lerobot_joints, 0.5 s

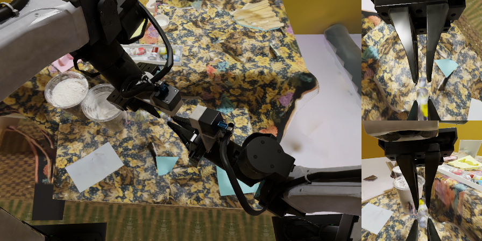R joints 55 100 24 75 2 0, 244 39 143, 59 81 -3, 81 -59 0, 9. L joints -26 109 94 -79 34 103, 270 74 149, -28 -48 -83, -80 59 -7, 10. Camera 71 40 562, 39 -3 -92, -3 -100 2
{"right_j1.pos": 55.5, "right_j2.pos": 100.4, "right_j3.pos": 23.5, "right_j4.pos": 75.0, "right_j5.pos": 2.1, "right_j6.pos": 0.2, "right_grip.pos": 10, "left_j1.pos": -26.3, "left_j2.pos": 108.8, "left_j3.pos": 94.2, "left_j4.pos": -79.1, "left_j5.pos": 34.0, "left_j6.pos": 102.9, "left_grip.pos": 11}

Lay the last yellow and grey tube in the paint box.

{"right_j1.pos": 56.4, "right_j2.pos": 100.6, "right_j3.pos": 23.9, "right_j4.pos": 74.8, "right_j5.pos": 4.2, "right_j6.pos": -47.5, "right_grip.pos": 4, "left_j1.pos": -28.4, "left_j2.pos": 107.8, "left_j3.pos": 95.0, "left_j4.pos": -78.9, "left_j5.pos": 30.1, "left_j6.pos": 102.5, "left_grip.pos": 6}
